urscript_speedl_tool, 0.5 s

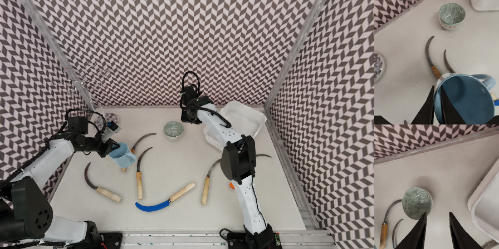R 9 649 562, -11 87 48, 98 17 -7, 39. L -335 655 408, 45 78 44, 72 -2 -69, 11. Camera 798, -1 78 63, 100 1 0

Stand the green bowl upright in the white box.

speedl(in_tool([-0.047, -0.019, 0.046, 0.10, -0.04, -0.17]), a=5) # right
rq_move(149) # right
speedl(in_tool([0.001, 0.000, -0.001, 0.00, 0.00, 0.01]), a=5) # left
rq_move(255) # left
